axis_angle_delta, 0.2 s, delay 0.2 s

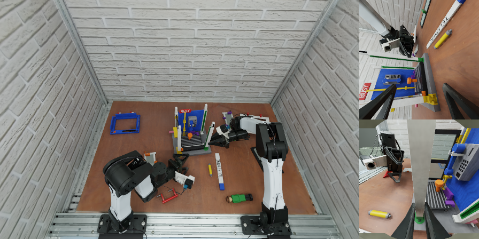R 373 -95 90, -19 96 -19, 98 20 3, 16. L 256 33 80, 61 -76 -23, -31 3 -95, 88. Camera -121 68 897, 62 0 -78, 1 -100 1

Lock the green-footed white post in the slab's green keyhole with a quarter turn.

right position: 0.0 0.3 0.0; rotation: -0.23 0.40 -0.89 2.9; gripper: 0.0
left position: 0.0 0.0 0.0; rotation: -0.78 -0.52 -0.34 0.1; gripper: 8.8
